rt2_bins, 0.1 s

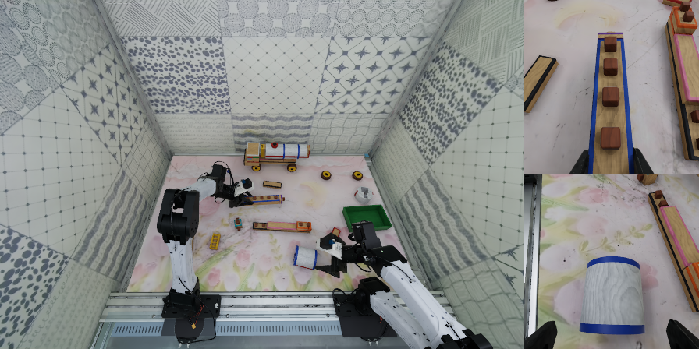R 146 -157 102, 19 75 -63, 98 -22 2, 87. L 407 106 70, 5 -83 -55, -100 -6 0, 31. Camera -112 59 894, 63 -1 -78, -1 -100 0

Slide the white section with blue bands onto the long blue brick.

0 128 128 128 129 128 128 1 128 128 128 128 128 128 255
